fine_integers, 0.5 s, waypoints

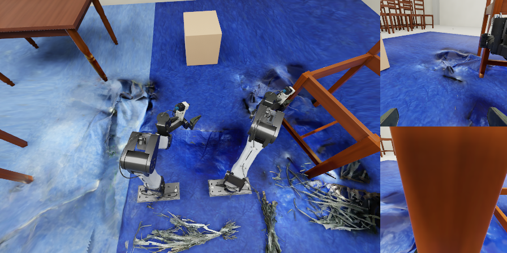R 404 -554 244, 31 -95 -2, -95 -31 1, 29. L 357 -27 259, 55 -84 -1, -84 -55 1, 92. Camera -122 10 957, 49 -2 -87, -7 -100 -2
40371,-55381,24378,14597,-10476,14232,2902,35717,-2666,25926,16350,-8745,16050,9220

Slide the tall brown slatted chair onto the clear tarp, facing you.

39552,-52816,25378,14481,-10424,14146,0,35652,-2703,25899,16333,-8736,16012,9220
